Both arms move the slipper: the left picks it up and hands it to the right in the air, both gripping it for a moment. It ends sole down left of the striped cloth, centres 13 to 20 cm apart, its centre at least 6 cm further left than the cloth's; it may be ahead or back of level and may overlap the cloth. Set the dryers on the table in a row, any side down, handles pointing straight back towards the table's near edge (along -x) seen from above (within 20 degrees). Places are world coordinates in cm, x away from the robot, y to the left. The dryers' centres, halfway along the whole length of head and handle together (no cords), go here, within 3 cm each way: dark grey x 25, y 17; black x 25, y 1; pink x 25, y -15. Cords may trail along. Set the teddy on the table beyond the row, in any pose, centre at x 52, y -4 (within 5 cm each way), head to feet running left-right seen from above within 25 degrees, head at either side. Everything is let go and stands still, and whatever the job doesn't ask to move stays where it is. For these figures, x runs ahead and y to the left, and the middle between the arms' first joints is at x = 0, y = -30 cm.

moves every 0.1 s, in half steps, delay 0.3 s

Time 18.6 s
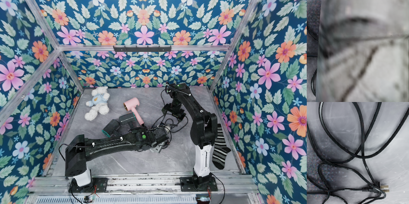C552 R528692367490598486582500442096 L502694328522589540582505443070

R503502492 L514502499
R501502494 L514502499
L514502499
L512500499
L508498501
L504496500
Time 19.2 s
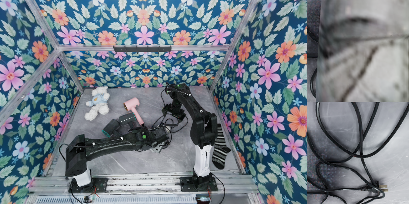C552 R528692367490598485582499442096 L503694328522589539582505443070

hold
hold
hold
hold
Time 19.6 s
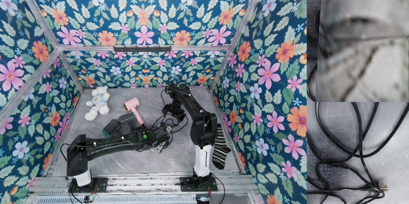C552 R528692366490598484582499442096 L504694328523589538581504442070

R492512481500502500500
R481526462
R472526453504504500500
R465504467514506503500
R467488485520506506500
R472484493517508508500
R482486502516506505500
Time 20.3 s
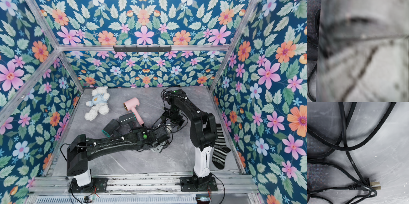C552 R526700357494597476582491443096 L504694328524589538581503442070

R486488503514506505500
R486484503512504505500
R484482499512504505500
R484480499512502505500
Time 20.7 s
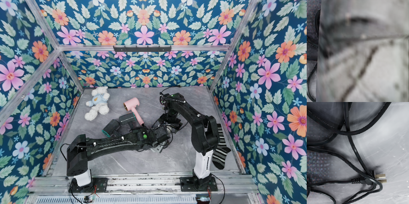C552 R523700353492598479581494442096 L504694328524589538581503442070

R484480495512502505500
R486480497512502505500
R488482499512502505500
R491482505512502505494
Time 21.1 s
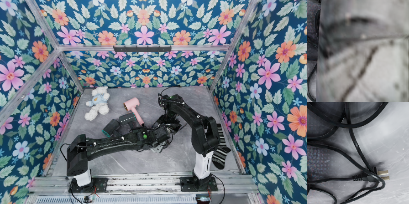C552 R521701351492598480581494441096 L504694328524589538581503442070

R495482510510502505494
R495482512510502505488
R497482512510502505488
R497482512510502505488
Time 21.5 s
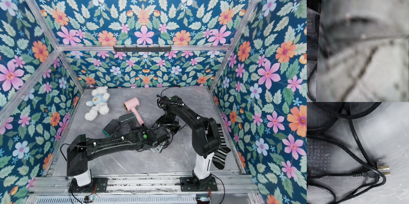C552 R520701350492598480581494441094 L504694328524589538581503442070

R497482510510502503488
R499482508510502503488 L496502502
R501482506508502503488 L496504502
R502482504508502503488 L496504502
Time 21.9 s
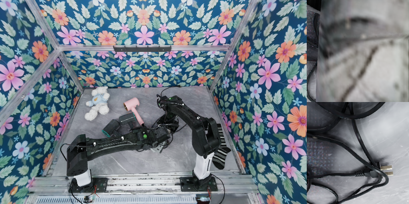C552 R519701350491598481581496441076 L505693328524589538581503441070

R501482506508502503494 L496502502
R501482506508502503494 L496502502
R501482506508502503494 L496504502
R501482506508502503504 L496504502
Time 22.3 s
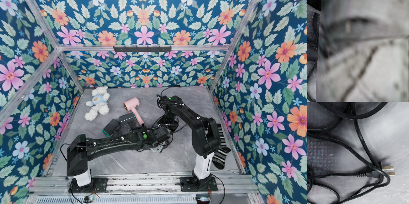C552 R519701350491598481580496441071 L505693327525589538581503441070

R501482506508502501500 L496504502
R501482506508502503500 L496502502
R502484504506502503500 L496504502
R500486504 L494504499
R500486504 L494506499
R500486504 L494506499
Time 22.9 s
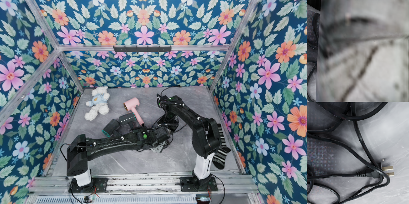C552 R519700351491598482580497440072 L505693328525589538580503441070

R500486504 L494506499
R500486504 L494506499
R500486504 L494506499
R500488504 L494506499
R500488502 L494506499
R498490502 L492506497
R496492500 L492506495
R496492500 L492508495
R496492502 L492508495
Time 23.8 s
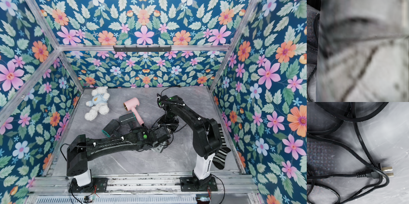C552 R519699351491598484580497440072 L505693328525589539580503441070

R498492502 L492508495
R498492502 L492508495
R496492502 L492508495
R496492500 L492508495
R496492500 L492508495
R496492500 L492508495
R496492500 L492506495496498504527
R496492502 L492506495496498504527
R498494502 L496504498498500502516
L504500500
R500506502 L508498503
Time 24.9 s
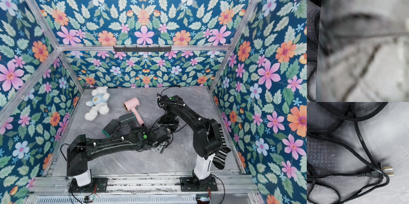C552 R519699351490598484580498440072 L504693328523589538581504442088

R500506504 L510494503
R509506517 L503472492502494496500
R519504530500498498500 L492450479502486496500
R540506548 L472430475502472496494
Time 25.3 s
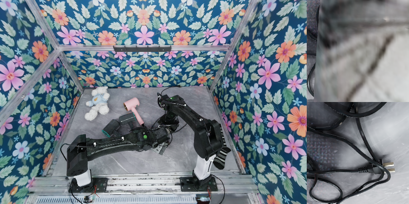C552 R519698351489598485580499440072 L503695327522590538582504443096

R557512559500496496500 L460408476505462492494
R546522544497494494500 L467416489507468491489
R556532529495490491500 L459430504507464491489
R568534520495490491500 L455450514505460492489
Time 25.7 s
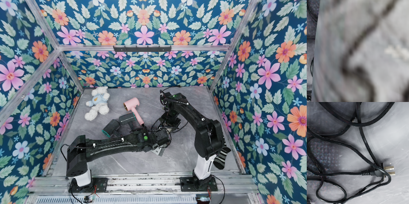C552 R522695355487598488579503438072 L500693323515592536587505450092

R561534516495490491500 L465462515505468494491
R574538507495492491500 L460466522505466492494
R579544493493490491500 L451468532505462490500
R565540490495488493500 L457468530507468491500
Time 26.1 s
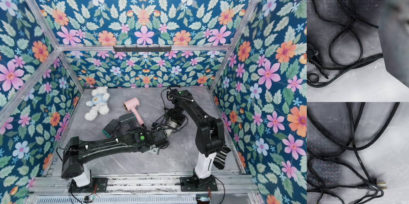C552 R528695360487599489579504438072 L494688322510592538593505465078

R571530492501490494500 L449476529505466492500
R575524493505488494500 L445484527505462494500
R563522494505490494500 L454486522505470494500
R571526494505490494500 L447486525505466494500
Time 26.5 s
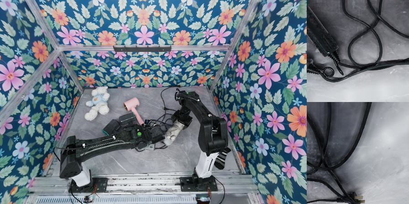C552 R541699359488598485578500438072 L487687325502593537599504485073

R577530493505488494500 L445486527503464494500
R565530494503488494500 L453484526505470494500
R573528493503490492500 L449486526503468494500
R577528493503488494500 L446488523503464494500
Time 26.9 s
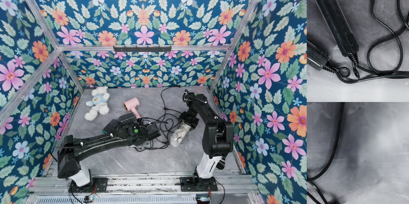C552 R551700357489599487578501438072 L480689328496593536600503504073

R563528492503488494500 L456486518503472494500
R573528491503490494500 L452488522501468494500
R577530489503488494500 L448492521501466494500
R563526492501488494500 L456490516500472496500
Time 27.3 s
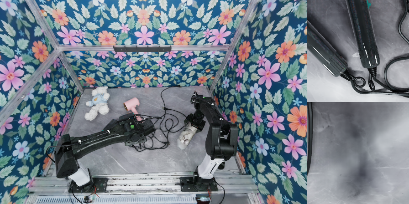C552 R562703355489599488578501438072 L472690332490594533597503523073

R563544492501490494500 L448492517498468496500
R559560491501488494500 L446494519499464494500
R543576492498488496500 L436498520497458494500
R532578499499490494500 L436496520496458496500
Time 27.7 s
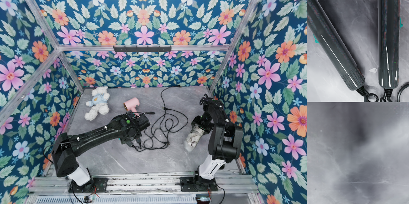C552 R572705353490599490578502438072 L464691336484594529591503541073

R517568508499490494500 L455492514499470494500
R511562507498492496500 L465492509499476494500
R510556505496494498500 L469492507498480496500
R508550503496494498500 L471490507498482496500
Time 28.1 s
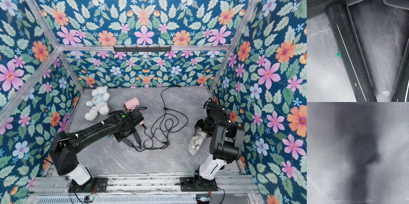C552 R577712351491599491579502439072 L454693340478595523579503561073

R508548501494494497500 L475490506498486498500
R506546497492494497500 L480492504498490498500
R506546497492494497500 L486492503498494498500
R507548495492494497500 L488492501500496498500
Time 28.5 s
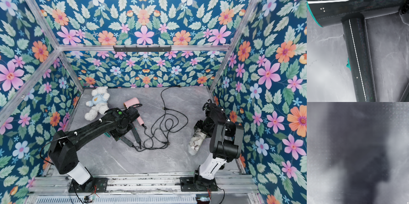C552 R578716352491599493580503440072 L449694342477596518570503571073

R507550493492494497500 L488492501500496498500
R507550493492494497500 L488492501498496498500
R507544493492494497500 L492490501
R507538495492494497500 L496490500
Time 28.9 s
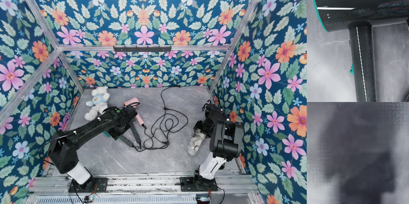C552 R578718353492599493580503440072 L447694343476596516566503575073

R507532495492494497500 L500490498
R505532492490494497500 L500490498
R505532490490494497500 L500490500
R505532490490494497500 L500490500
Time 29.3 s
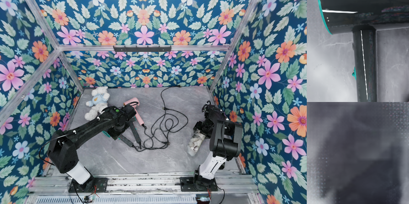C552 R578720353492599494580503440072 L446695343476596515564504577073

R505530492490494497500 L500490500
R505530492490496499500 L500490500
R505530492492496499500 L500490500
R505530492492494499500 L500490500
R505530492492494497500 L500490500
R505530492492494497500 L502490502
R505530492492496499500 L502490502
R505530490492496499500 L502490504
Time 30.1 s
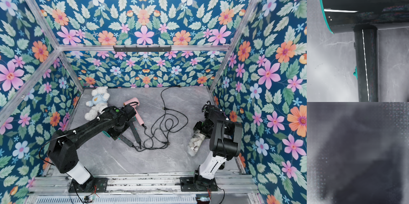C552 R578720353492599493580503440072 L445695343476596514564504577073

R505530490490496499500 L502490504
R503530490490494499500 L502490504
R503528490492494497519 L497508512504500498500
R503526490492496497519 L490526521504498498500
R505526490492496497512 L483552531504494498500
R505524490492496497500 L478572538502492500500
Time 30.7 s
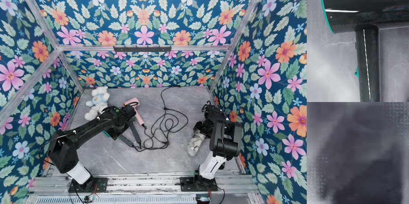C552 R578720353492599494580503440074 L445695343476596514564505576073

R505524490492496497500 L482574539502494500500
R505502492497498494500 L488582539
R505482492501500490500 L489586533504498498500
R503454490505504486500 L493574528
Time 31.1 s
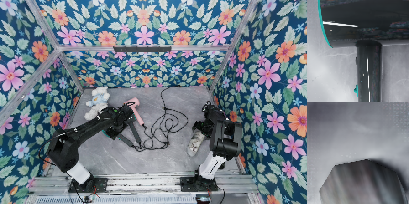C552 R578720353492599494580503440089 L441700346476596513561505579073

R503432488510506483500 L496558524
R501424486510508481500 L502544522506504499500
R500424482510510481500 L500540518
R498426480510512481500 L497542514
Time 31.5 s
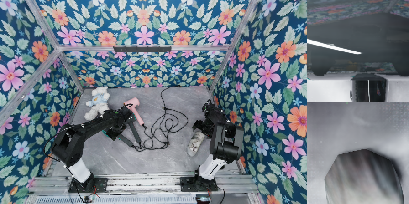C552 R578714353495600498579503439089 L438711349475596512558505581073

R496424478510512481500 L495542512
R501450486505510484500 L497534510
R501450486506510482500 L499526506500502502460
R501446484506510482500 L500520504500502502460
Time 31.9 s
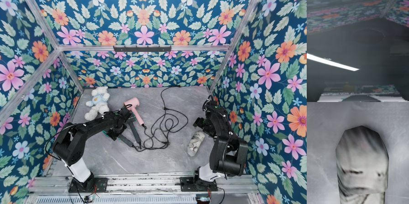C552 R577700350502600508577503436089 L438715351476596514559503581073

R498432482510512481500 L498518502500500502460
R503446490510510483500 L498518502500500502467
R505454492508510483500 L498518502500500502468
R507462491503510484500 L498518502500500502468
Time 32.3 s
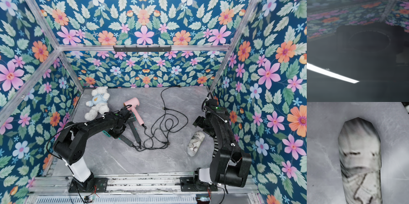C552 R575690347508599513574503433089 L438717351476596514559503580033

R508474499501508486500 L498518502
R512482505503506488500 L498518502
R513496507499504490500 L498518500
R511504511499502492500 L498518500
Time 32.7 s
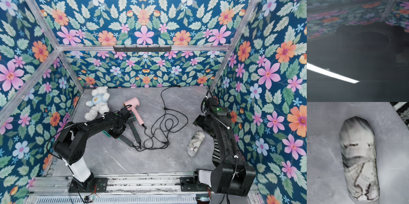C552 R573681344513598518572503430089 L438717351476596514559503580033

R511504513499500492500 L498496500
R511502515501500492500 L498472500
R511504515499500492500 L496444500
R511504515501500492500 L496414502
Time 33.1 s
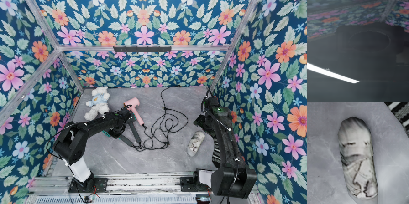C552 R573679343515597518570503429089 L438717351476596514559503580033

R511504515501500492500 L495412506
R510502517501500492500 L486400501504508498490
R510502517501500492500 L475390490504516498490
R510502517501500492500 L471390487504518500490
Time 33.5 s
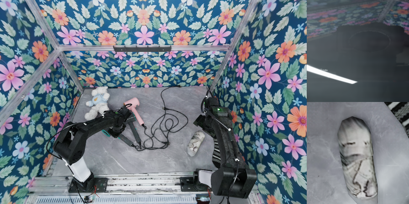C552 R573679343515597518570503429089 L438713351475596512559505580033

R510504517501500492500 L459406482506522501490
R510502517501498492500 L454432478506522501490
R510504517501498492500 L450452475504522500490
R509504517501498494500 L456464474502520502490
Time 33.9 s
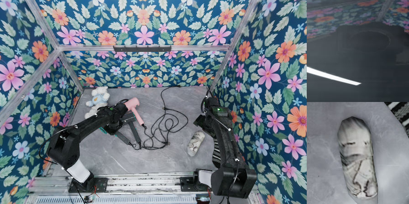C552 R573679343515597518570503428089 L435702351477596513563505577033

R509504517501500494500 L470468481502520500490
R509504517501500494500 L479474488504518500490
R509504517501498494500 L483476490506514499490
R509504517 L485480493508512499490
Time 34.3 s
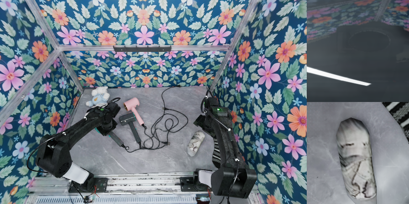C552 R574679342516597518570502428089 L427698347478596514569505572033

R509504517 L486480497508510499490
R507504517 L486478499510510499490
R507504517 L488478503512508497490
R507504515 L491476505512506497490
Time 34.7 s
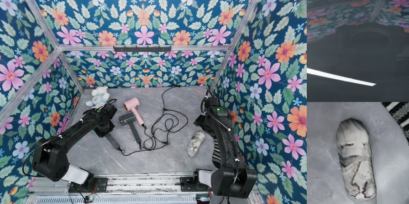C552 R574679342516597518570502428089 L424699344478597513573508568033

R507504515 L497474508512506497490
R505504514 L501474510512504497490
R505504514 L503474510512504497490
R505504512 L501474508510504497490
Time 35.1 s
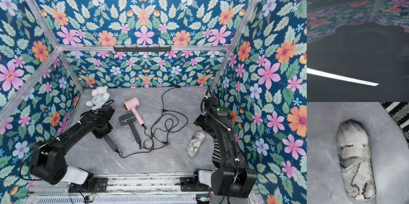C552 R574679343517597518570501428089 L421699343478597513574508567033

R505504512 L501472508510502497490
R505504512 L501474508510502497490
R505504512 L501472508512502499490
R505504512 L501472508512502499490
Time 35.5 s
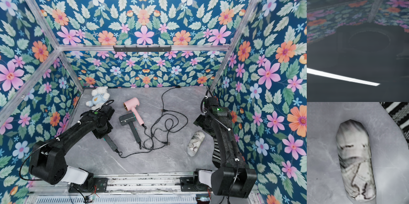C552 R574679343517597518570501428089 L422699343479597513575508566033

R505502512 L501472508512502499490
R503500508 L501472508512502499490
R501500506 L501472508512502499490
L499476508510502499490
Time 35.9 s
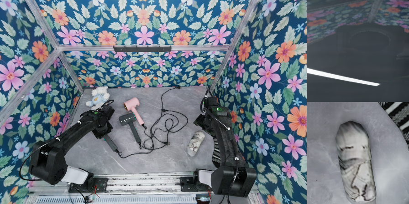C552 R574679343517597518570501428089 L422699343479597513575508566033

L499484508506500501490
L499490508
L499492508
L499492508
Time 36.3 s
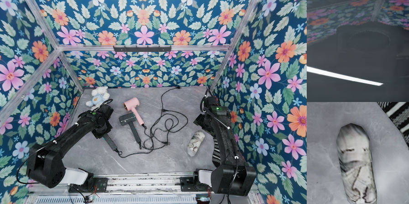C552 R575679344518597518570500428089 L422697343480597517575504566033

L499492508
L499492508
L499492508
L499492508
L499494508
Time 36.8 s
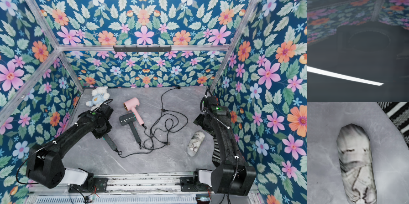C552 R575679345518597518570500429089 L422697343480597517575504566033

L497496506
hold
hold
hold
L478502502500510502490
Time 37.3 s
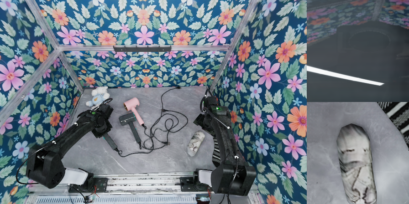C552 R575679345518597518570500429089 L422696344480596518575503566033

L456504502500518502490
L432506502500528500490
L422508499502538498490
L434510500500542496490
L441512507503548494490
L441514513503552494490
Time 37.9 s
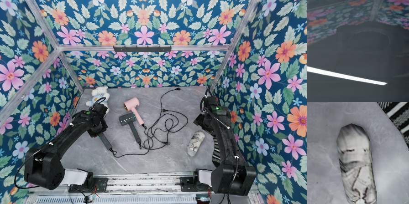C552 R575679345518597518570500429089 L413696344479596518578505562033

L447514513505550492490
L445514513507554493490
L444516517507556493490
L448516517509554493490
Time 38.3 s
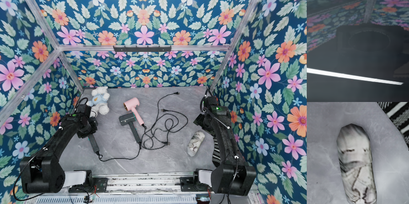C552 R575679345518597518570500429089 L400697343482597519586506551033

L446520523509554493490
L445526525509556493490
L447526527509552493490
L443520531513554493490
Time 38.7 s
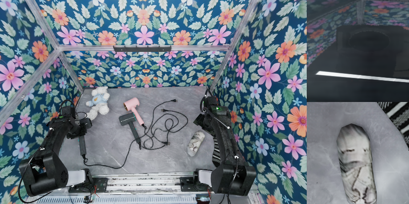C552 R575679345518597518570500429089 L386699341487597520594506533033

L438516539517556493490
L440510543521552494490
L448518541520548496490
L464524539520544496490
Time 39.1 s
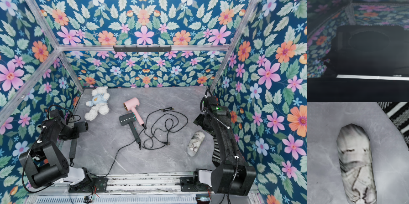C552 R575679345518597518570500429089 L374704340493598517599504514033

L474528538519538494490
L479524536519532494490
L485512537519524494490
L493508535520518496490
